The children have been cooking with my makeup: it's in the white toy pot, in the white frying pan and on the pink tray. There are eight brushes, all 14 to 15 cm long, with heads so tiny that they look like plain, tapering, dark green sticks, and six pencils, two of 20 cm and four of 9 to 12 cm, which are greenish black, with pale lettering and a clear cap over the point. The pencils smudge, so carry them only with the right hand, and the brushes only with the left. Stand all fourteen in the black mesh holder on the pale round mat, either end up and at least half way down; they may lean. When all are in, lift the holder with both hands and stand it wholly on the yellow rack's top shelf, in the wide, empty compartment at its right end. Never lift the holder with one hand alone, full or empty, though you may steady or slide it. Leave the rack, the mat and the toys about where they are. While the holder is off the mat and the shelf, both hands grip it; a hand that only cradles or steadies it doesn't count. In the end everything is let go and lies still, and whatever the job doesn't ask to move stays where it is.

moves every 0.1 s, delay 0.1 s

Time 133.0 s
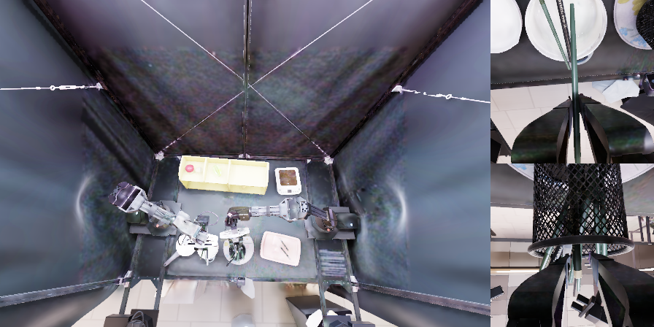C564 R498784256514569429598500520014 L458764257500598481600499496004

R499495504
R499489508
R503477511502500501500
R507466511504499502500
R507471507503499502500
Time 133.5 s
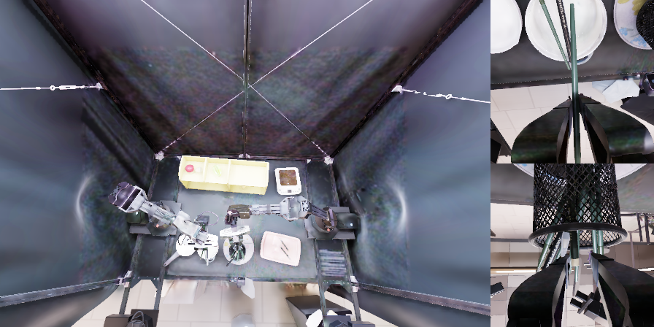C564 R498779258514570430598500520014 L458764257500598481600499496004

R515474500506498503507
R522474498509497503507
R528472495510497504505
R533477491511495504500
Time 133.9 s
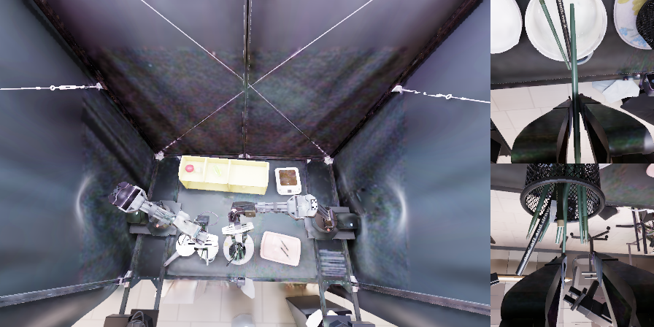C564 R503768261512576436598503522021 L458764257500598481600499496004

R537481489513495504500
R537484491514495504500
R539491491515495505500 L507496499497500500497
R542499491516494505500 L514491497493500500497
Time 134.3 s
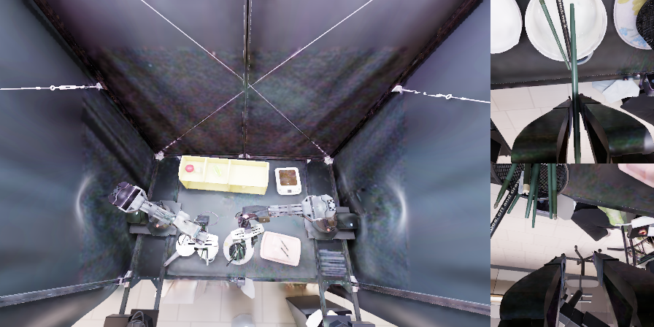C564 R514759258509586449596506527021 L459764257500598481600499496004

R536503492513495504500 L515490497493499500497
R534513493513495503500 L521486496490499501497
R535523495514495503500 L528482493487500501497
R535527495514495504500 L531480493486499501497
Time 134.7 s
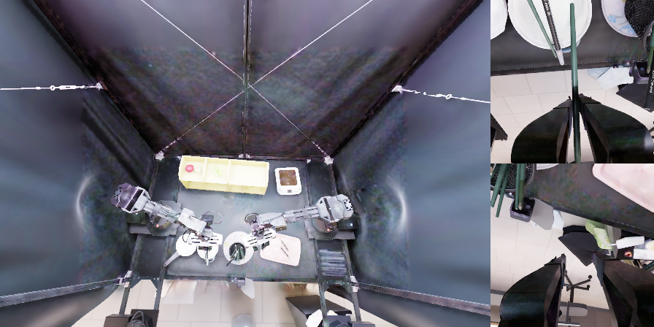C564 R528760256504594466594508534021 L466760255499595469600499496004

R536529494514495504500 L533485493485499500497
R536531495514495504500 L533489491484500500497
R536531495514495503500 L532492492484499500497
R536531495515494504500 L533494492484499501497
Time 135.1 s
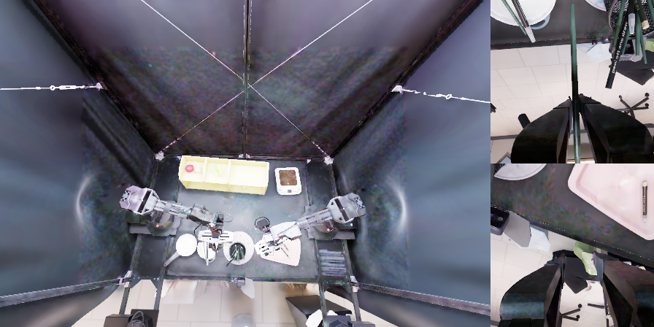C564 R538766254500598478592509539021 L477756254499589454600499497004

R537532496515494504500 L533494491484499500497
R536531496515494504500 L532494492485499500497
R536531496515494504500 L531498492485499500497
R537532496516493504500 L530501492485499500497
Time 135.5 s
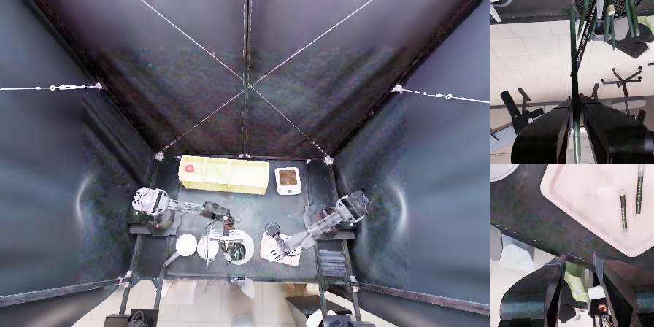C564 R551774252493600496589508545021 L490756251499578438600500498004

R536532497516493504500 L529503492486499500497
R537532498516493504500 L520513496490500500497
R537531499516493504500 L513521499493500499497
R536530499516493504500 L509525501495499499497
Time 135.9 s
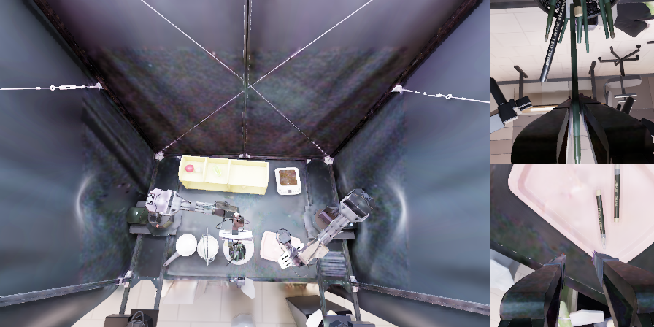C564 R562781250487599509586507550021 L497761250498570429600500498004

R535530499517493504500 L504528504497499500497
R533530501517493504500 L500528506
R530528502515494503500 L497524506
R525525503513495502500 L497519505
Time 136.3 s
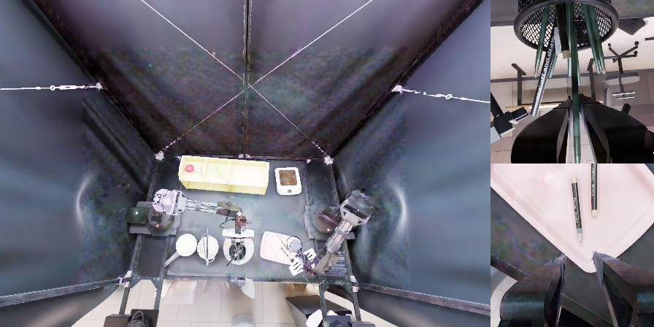C564 R574789247479595523583505556021 L500772252499568427600499498004

R516518505510496501500 L497510502
R513516506510496501500 L497508502
R513516507510497501500 L497508501
R513516506509496501500 L497509502
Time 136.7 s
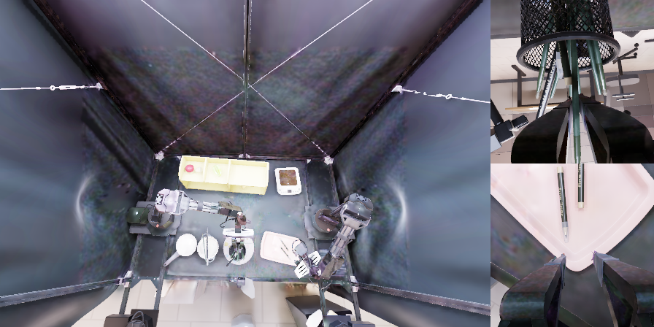C564 R578792247476593528582504558021 L500776254499568427600499498004

R512515506508497501500 L497508502
R511514506508497500500 L497506501
R509512506508497500500 L497504500
R506511507507498500500 L497504500
